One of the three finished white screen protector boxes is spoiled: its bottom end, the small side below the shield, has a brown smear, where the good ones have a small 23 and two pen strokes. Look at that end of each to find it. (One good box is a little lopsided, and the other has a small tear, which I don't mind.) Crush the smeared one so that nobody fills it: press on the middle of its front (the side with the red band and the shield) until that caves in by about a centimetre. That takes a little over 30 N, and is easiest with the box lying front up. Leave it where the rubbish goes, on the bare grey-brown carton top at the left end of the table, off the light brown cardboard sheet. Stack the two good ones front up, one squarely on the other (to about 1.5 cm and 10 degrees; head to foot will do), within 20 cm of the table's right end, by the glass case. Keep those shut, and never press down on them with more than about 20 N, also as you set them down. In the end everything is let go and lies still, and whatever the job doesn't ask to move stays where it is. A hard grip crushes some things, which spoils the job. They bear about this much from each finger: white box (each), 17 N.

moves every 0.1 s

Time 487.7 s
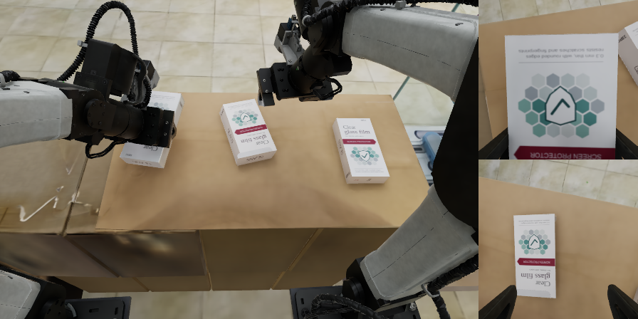C556 R521616362478591535595512527093 L454627349518582554598491481081

R489504504504502501500 L464508481495498504500
R489502505505502501500 L466508481495499504500
R489504505505503501500 L465508481494499503500
R486506503505502500500 L457509482494498504500
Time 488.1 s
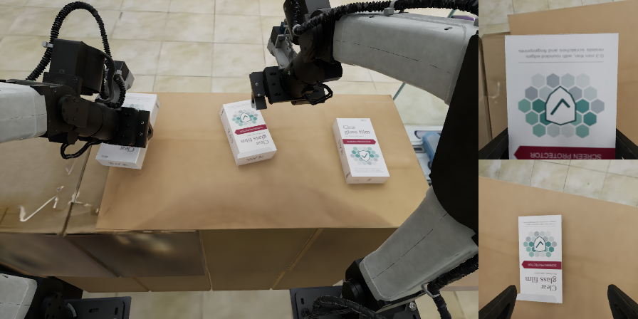C556 R518618362478590537595512527093 L442628348513584553599493486081

R489504504504502500500 L467508482495498503500
R490503505505502501500 L470508480495500503500
R490505506505503501500 L468508479494500503500
R488507504504502501500 L459508478494498503500
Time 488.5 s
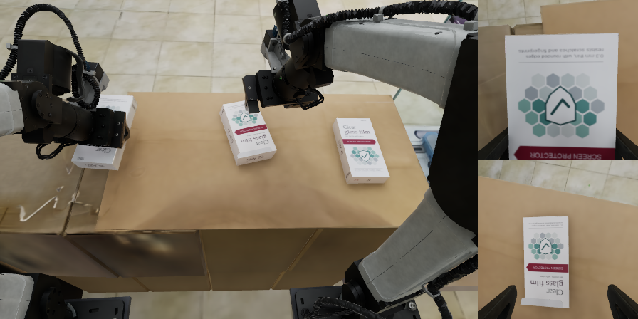C556 R515619361478590538595512527093 L430629347508585551600496491081

R489505504504502500500 L470507479494499502500
R491506505504502500500 L474506478495500502500
R491509505504503500500 L473506476495500502500
R490511503503503500500 L464506474495498502500
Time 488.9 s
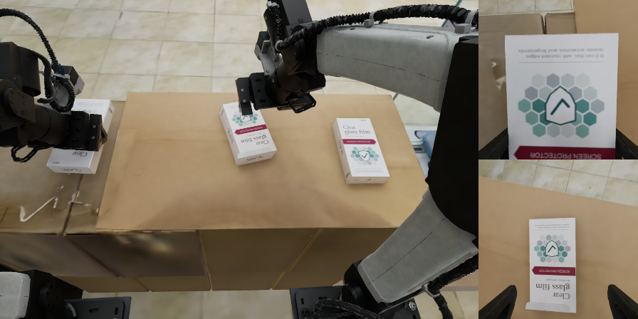C556 R512620361478589540595512527093 L419629345504587550600498496081

R492510504503502500500 L473506477495499502500
R493510505503502500500 L477507475495500502500
R494513505502502500500 L476507473494500501500
R493515504 L470508470494499501500
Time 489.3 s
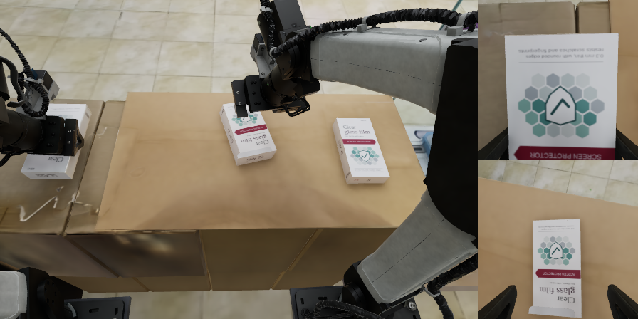C556 R510621361478588541595512527093 L407630341499588548600500501081

R494513503 L479507473495499501500
R495513503 L489513477495501500500
R496513504502502500500 L494517479495502499500
R495514504502502500500 L494521479495502499500
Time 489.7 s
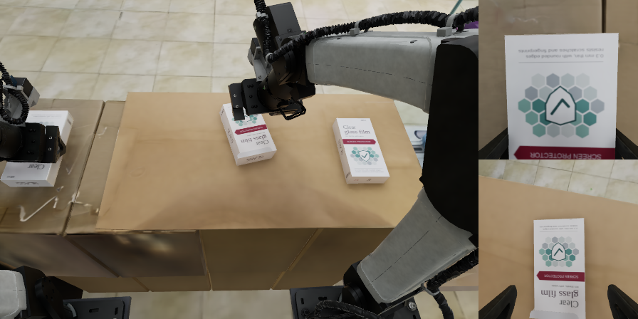C556 R509623361478588541596512527093 L400631337496588547600502503081

R496514503 L496524482494501498500
R496513504 L502525487495502498500
R497511504 L505522491496503498500
R498511504 L504519492497502498500
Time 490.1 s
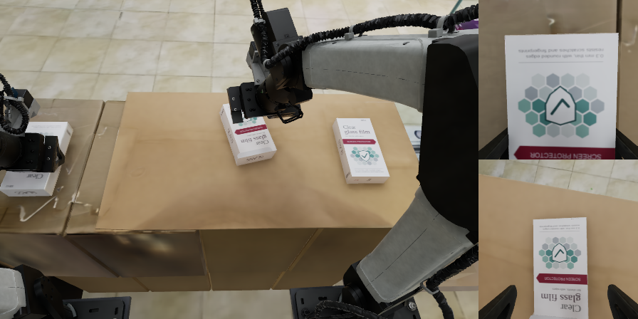C556 R508625361478588542596512527093 L399636335497590543600502503081

R498510503 L504514493498502498500
R498511503 L504514492498501498500
R498511503 L504515491497501498500
R498512503 L504516491496501498500
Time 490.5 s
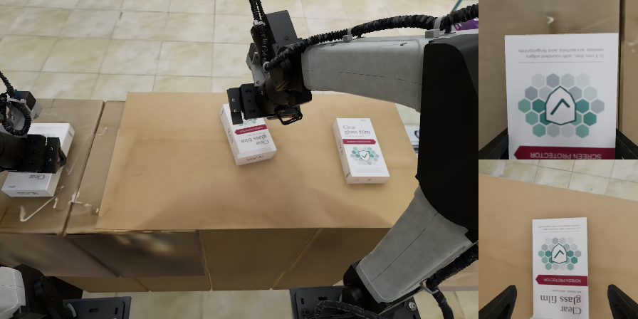C556 R508625361477588542596512527093 L399638335498591542600501502081

R498511503 L505516490496501498500
R498510503 L504513490497501498500
R498509503 L504511491
R499509502 L504510491
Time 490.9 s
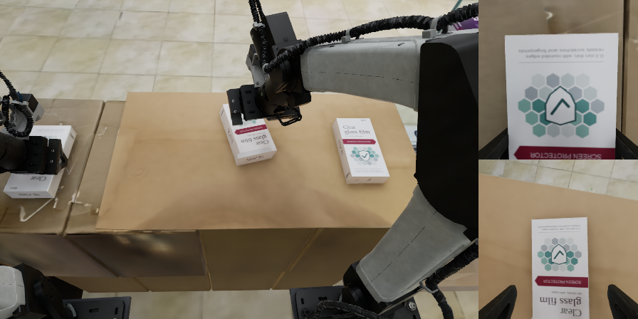C556 R508626361477588542596512527093 L399639335498591542600501502081

R499509502 L505510490497501498500
R499509502 L505509490497501498500
R499507502 L505509490498501498500
R499503502 L504508491
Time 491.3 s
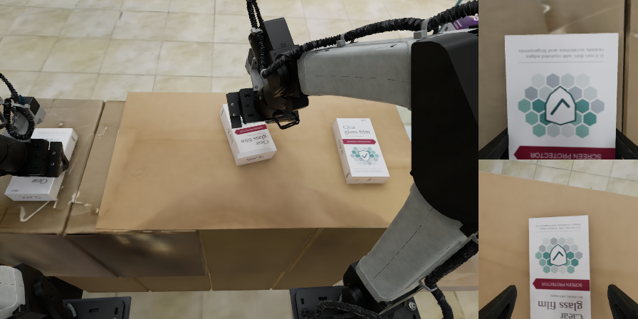C556 R508628361478588542596511526093 L400641334500591540600500501081

R499500502 L503505494
L501501498
hold
hold
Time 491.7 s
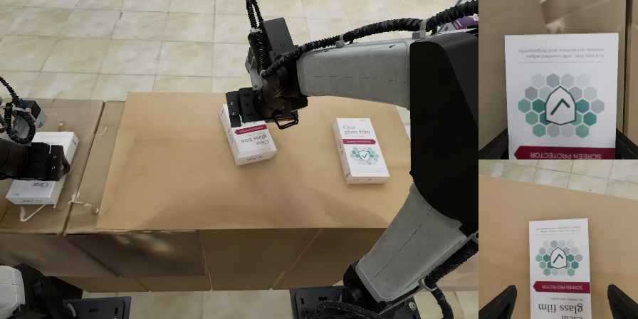C556 R508628362478587543596511526093 L400642333500592540600499501081

hold
hold
L501500499499500500513
L501500499499500500513
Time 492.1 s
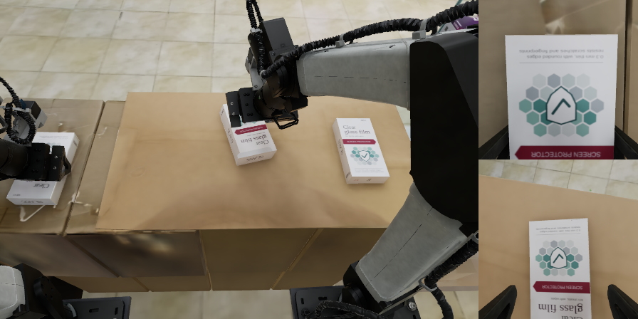C556 R508628362478587543596511526093 L400642333500592540600499501089

L501500499499500500508
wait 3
L500496499500499500500
L500492499501499501500
L500482500503499502500
L500472500506498503500
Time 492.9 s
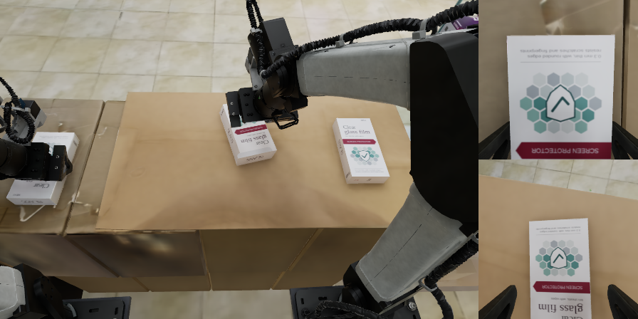C556 R508628362478587543596511526093 L400640333500591541600500501093

L499462500506498503500
L499457500506498503500
L499463499499498501492
L498466502495498500492
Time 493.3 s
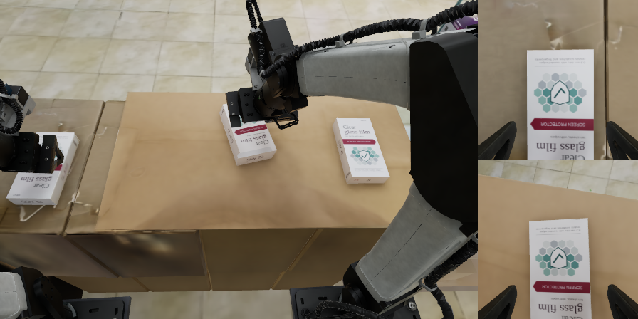C556 R508628362478587543596511526093 L400631333497589545600502501090

L497481502487498500484
L499496498480498499484
L500511493474497498484
L499515489473497499484
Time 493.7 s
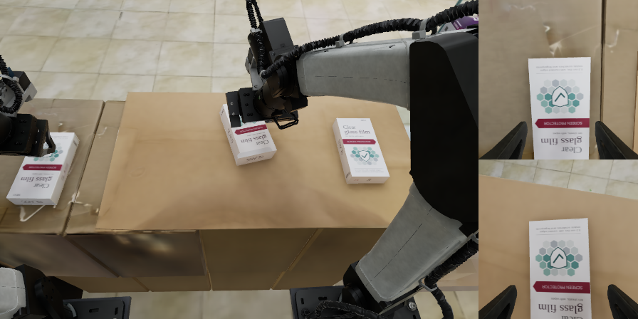C556 R508628362478587543596511526093 L400628335500595531600500499065

L498510489478497500484
L497506491481497501484
L497506491481497501484
L497506493481497502484
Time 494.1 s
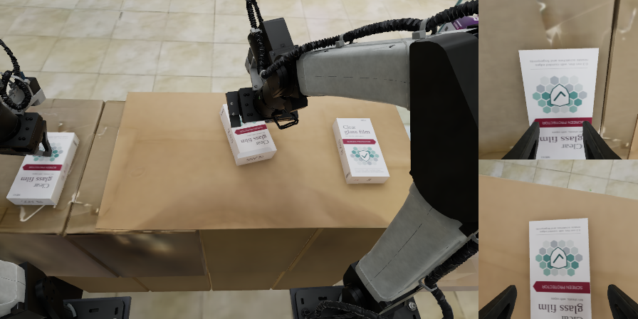C556 R508628362478588543596511526093 L400631335502599515600499499041

L497506493482497502484
L498504492484497502484
L497501492488497502484
L497499492491498502484
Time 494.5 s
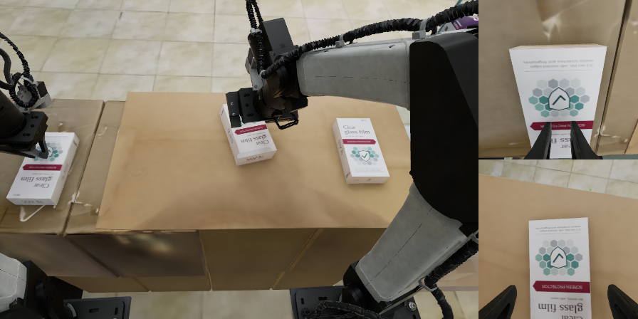C556 R508628362478588543596511526093 L400633335502600505600498499019

L497498493493498502487
L497498495494498502491
L497499496495498503494
L497499496496498503500
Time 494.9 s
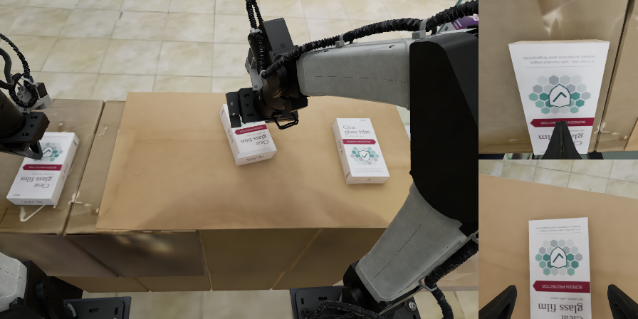C556 R508628362478588543596511526093 L400632334502600502600498500000

L498499496496498502500
L499499497497499501500
hold
hold
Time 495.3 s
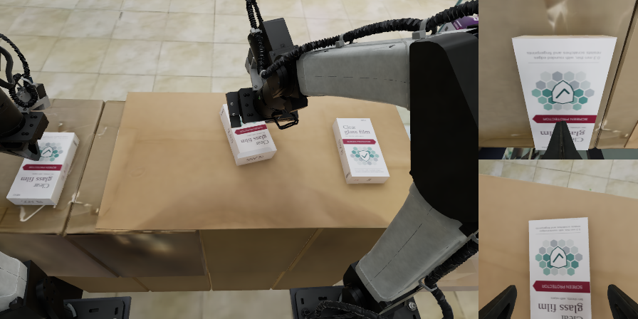C556 R508628362478588543596511526093 L400632333500600499600500501000

hold
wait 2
L500504501
L501507500
L501511500
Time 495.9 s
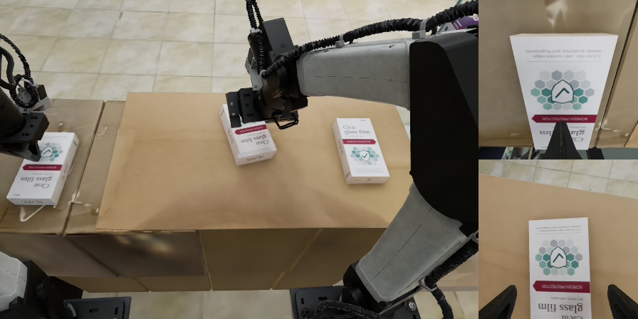C556 R508628362478588543596511526093 L400632333500600498600500501000

L501514500
L501517500
L501519500
L500519502
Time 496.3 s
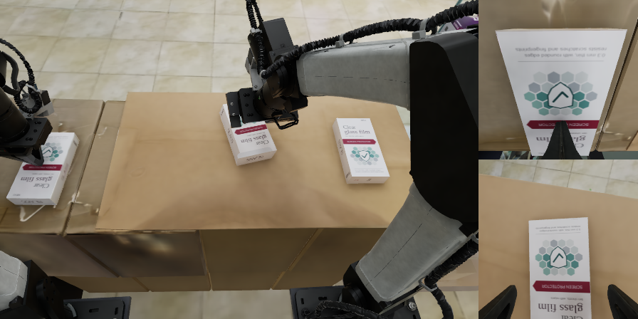C556 R508628362478588543596511526093 L400635332501600496600499501000

L499518503503500501500
L499518504504500501500
L500522502
L500525502
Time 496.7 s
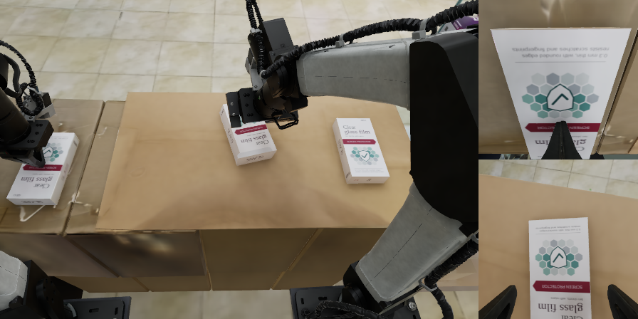C556 R508628362478588543596511526093 L400636332501600496600499501000

L500528502
L500532502
L500535502
L500539502
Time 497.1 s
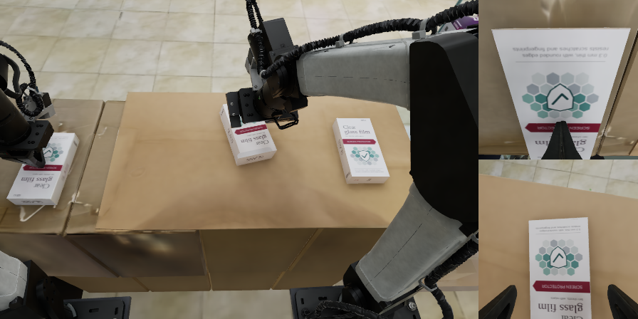C556 R508628362478588543596511526093 L400636332501600498600500501000

L499542503
L499545504
L499548504
L499549505
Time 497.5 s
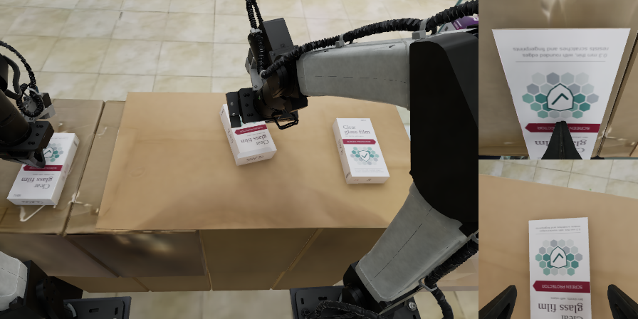C556 R508628362478588543596511526093 L400637332500600498600500501000

L499553505
L499556505
L499557505
L499555505
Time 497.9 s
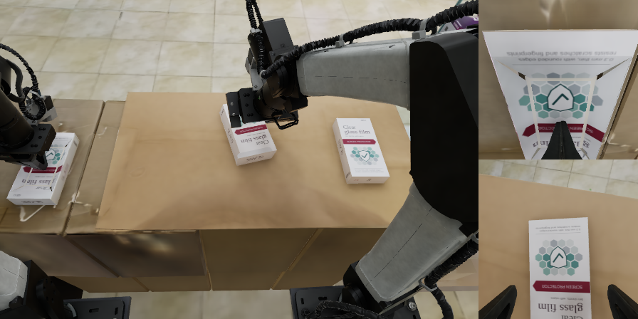C556 R508628362478588543596511526093 L400639332500600499600500501000

L500500500500500500500
L500500500
L500500500
L499502502
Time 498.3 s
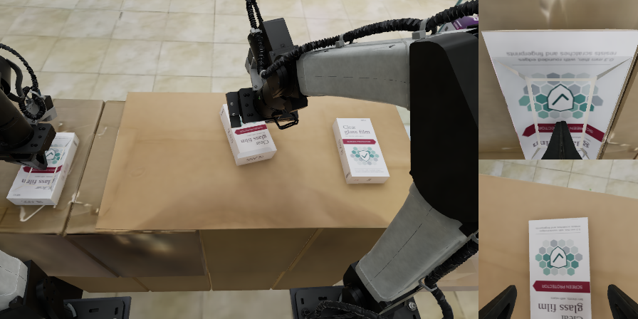C556 R508628362478588543596511526093 L400639332500600498600500501000

L499502502
L499502502
L499494501
L499486501
L500467501
L500450500
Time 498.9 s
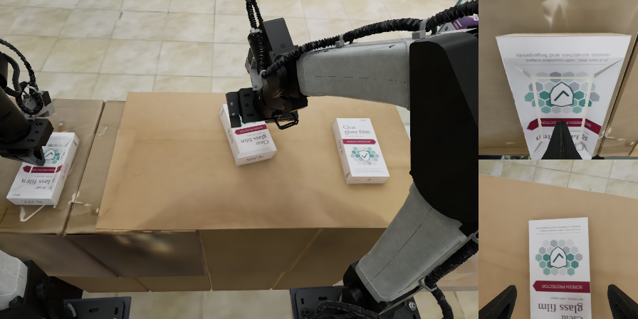C556 R508628362478588543596511526093 L400635333500600498600500501000

L501436498
L503429494
L504439490500500500540
L506453487499500500540
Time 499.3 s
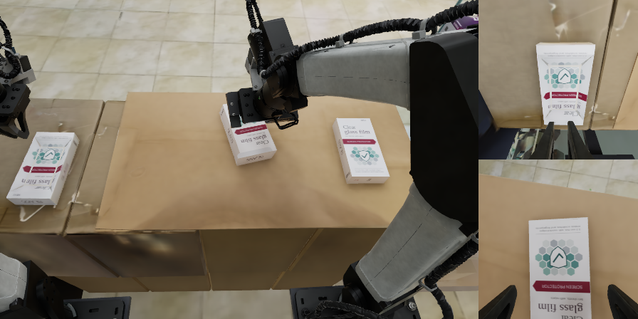C556 R508628362478588543596511526093 L399617336499600501600501501026

L506473485498500499540
L505484487498500499540
L503488491500500500540
L502488495502500501529
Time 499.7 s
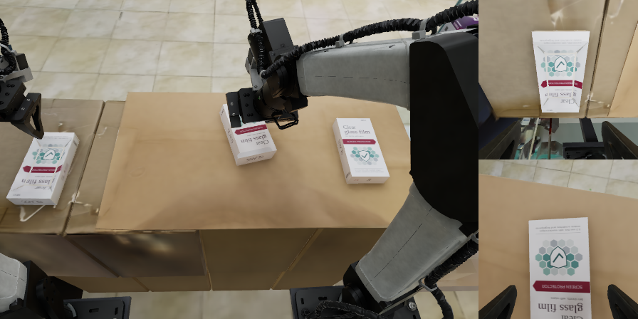C556 R508628362478588543596511526093 L400614333501600496600499501085

L501488497503500501513
L500488498503500501505
L500489498503500501500
L500493499
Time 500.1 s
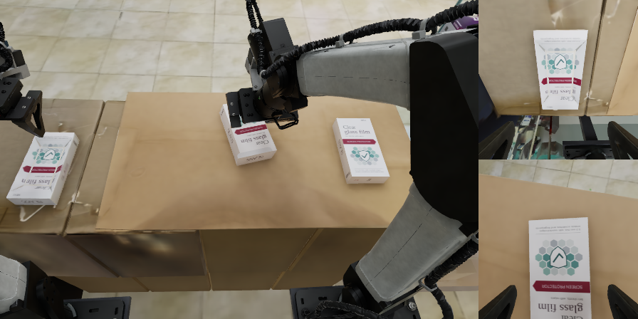C556 R508628362478588543596511526093 L400612332500600498600500501093

L500497500
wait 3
R499502500
R498505500499499501500
R497508500
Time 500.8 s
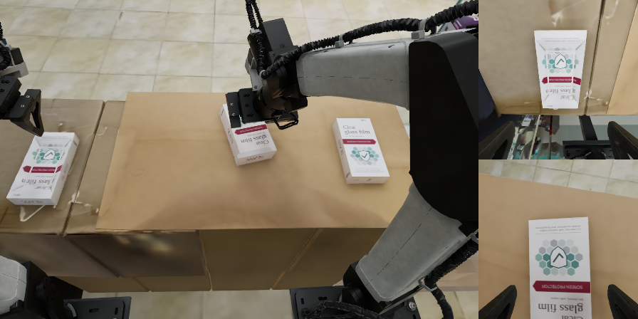C556 R508629362479588542596511526093 L400611332500600499600500501093

R496510500498498501500
R496508500
R496507501
R495507502500498502500
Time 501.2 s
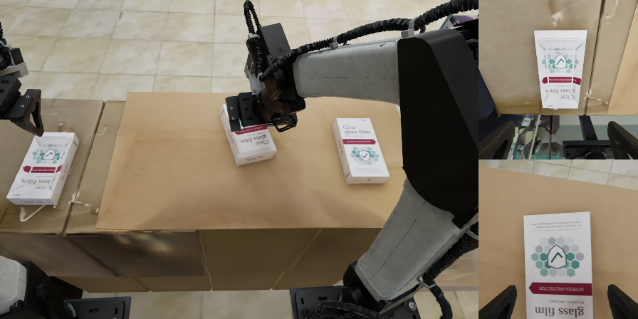C556 R508632361479589540596511525093 L400611332500600499600500501093

R495507502
R495508502499498502500
R495508502
R495507503
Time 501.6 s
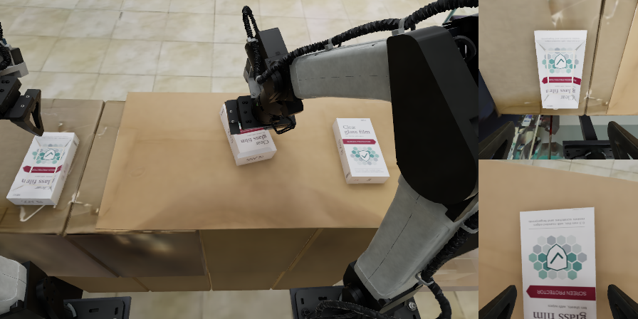C556 R508634361480590538596511526093 L400611332500600499600500501093

R494507504500498502500
R494507504
R494506504
R494505504501498503500
